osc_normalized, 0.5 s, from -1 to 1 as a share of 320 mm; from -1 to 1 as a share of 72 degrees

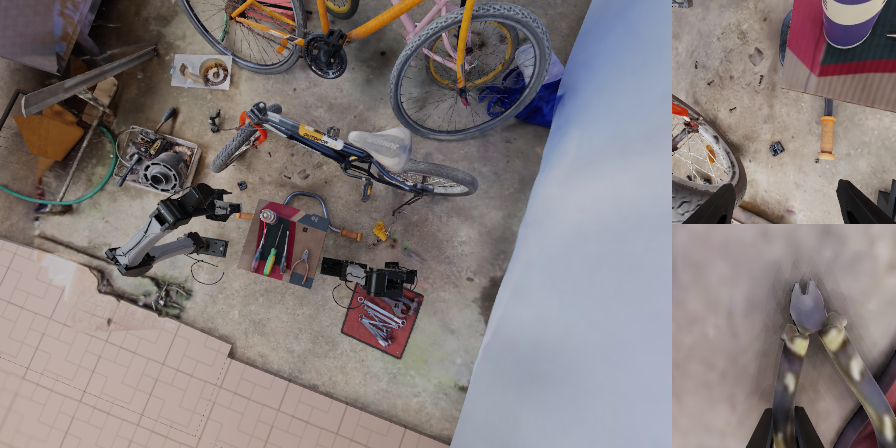R 22 -577 22, 4 -21 -98, -98 -18 0, 16. L 194 155 374, 32 -36 -88, -95 -13 -29, 72. Camera 99 -269 1445, 8 1 -100, 17 -99 1

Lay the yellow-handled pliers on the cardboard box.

[0.016, -0.013, 0.106, -0.004, 0.005, -0.005, 1.00, 0.000, 0.000, 0.000, 0.000, 0.000, 0.000, -0.58]
